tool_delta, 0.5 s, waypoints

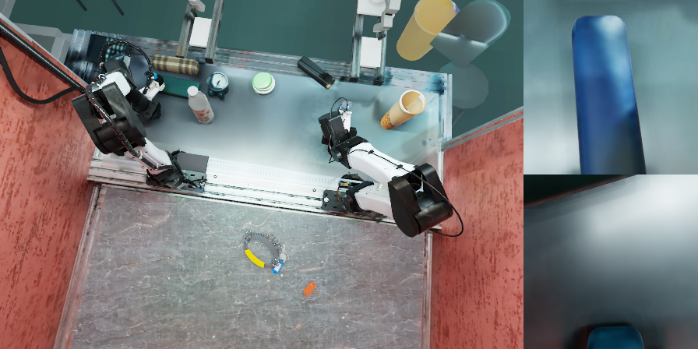R -397 935 413, 5 100 8, 89 -1 -46, 41. L 275 919 341, 27 76 59, 96 -14 -25, 49. Camera 949, 0 98 19, 100 0 0

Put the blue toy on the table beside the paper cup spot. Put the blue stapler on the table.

R500500500500499499469 L501496500502500501469
